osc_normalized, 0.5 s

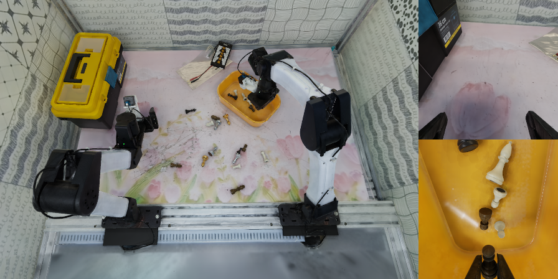R 402 -167 61, -2 -3 -100, 66 -75 1, 15. L 378 293 76, 89 7 -44, 8 -100 0, 84. Camera -36 24 838, 36 1 -93, -1 -100 -2

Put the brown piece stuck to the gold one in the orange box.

[0.003, 0.003, -0.097, -0.002, 0.003, 0.001, 1.00, 0.000, 0.000, 0.000, 0.000, 0.000, 0.000, -1.00]
